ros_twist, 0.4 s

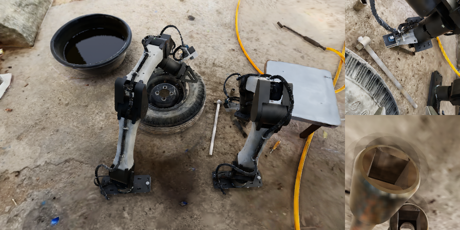R 260 -326 19, -25 -21 -95, 71 -70 -4, 20. L 380 -70 206, -25 -82 -52, -64 -26 73, 36. Camera -181 39 879, 50 -2 -86, -5 -100 -1

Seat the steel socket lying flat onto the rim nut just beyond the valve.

right_twist: {linear: {x: -0.019, y: 0.091, z: 0.053}, angular: {x: 0.00, y: 0.00, z: 0.03}}
right_gripper: {position: 0.000}
left_twist: {linear: {x: 0.000, y: 0.000, z: 0.000}, angular: {x: 0.00, y: 0.00, z: 0.00}}
left_gripper: {position: 0.036}
